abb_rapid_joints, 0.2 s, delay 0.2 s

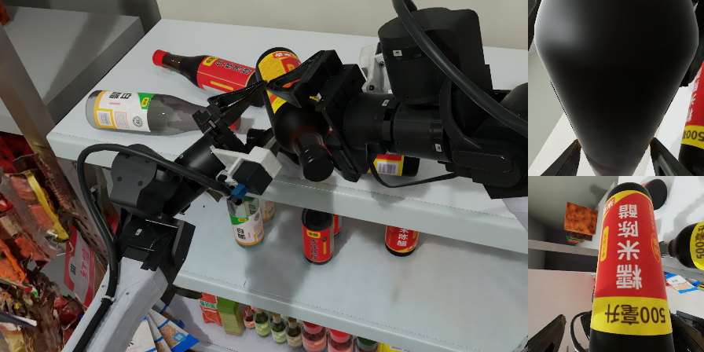R joints 54 81 132 -71 0 74, 182 24 521, 54 77 -34, 3 -42 -91, 92. L joints -14 50 53 25 38 57, 240 61 490, 52 -77 37, -1 -44 -90, 60. Camera -251 -21 867, 69 15 -71, 11 -99 -11
T_ROB_R: MoveAbsJ [53.8,80.6,131.7,-71.3,-0.1,74.5], vmax, fine, tool0;
T_ROB_R: g_MoveTo 91.7;
T_ROB_L: MoveAbsJ [-14.4,50.3,53.4,24.9,38.4,56.5], vmax, fine, tool0;
T_ROB_L: g_MoveTo 59.7;

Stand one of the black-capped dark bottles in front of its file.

T_ROB_R: MoveAbsJ [52.6,82.9,143.3,-85.1,-3.2,73.8], vmax, fine, tool0;
T_ROB_R: g_MoveTo 91.3;
T_ROB_L: MoveAbsJ [-16.6,43.8,56.2,19.3,37.1,53.3], vmax, fine, tool0;
T_ROB_L: g_MoveTo 19.2;
